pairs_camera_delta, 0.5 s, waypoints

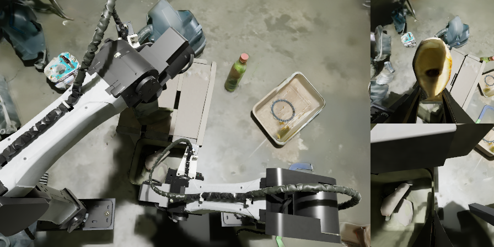R -1 149 762, 4 -18 98, 97 25 1, 3. L -115 -109 586, -26 -25 93, 94 -29 18, 39. Camera 1020, 7 -33 -94

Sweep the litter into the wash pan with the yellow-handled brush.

R: position x=-11 y=+37 z=+7 rotation rx=-0.2 ry=-1.5 rz=+1.2 grip=-3 | L: position x=+1 y=+2 z=+25 rotation rx=-10.3 ry=+3.2 rz=-10.7 grip=-39
